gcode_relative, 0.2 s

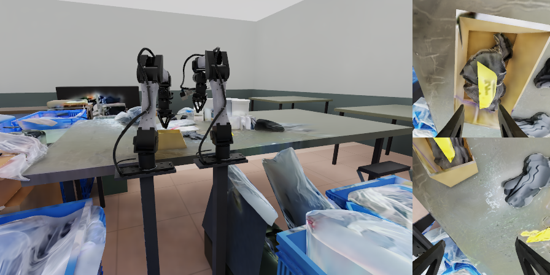R 340 -166 194, 5 8 -100, 89 -45 1, 90. L 334 32 116, -7 2 -100, 100 6 -7, 41. Camera -816 211 344, 91 -33 -25, -34 -94 0

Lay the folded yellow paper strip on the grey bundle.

T1 G91 G1 X0.0 Y0.0 Z0.0 A0.0 B0.0 C0.0 S91.1
T2 G91 G1 X-15.0 Y6.3 Z19.6 A0.1 B0.3 C0.0 S80.2
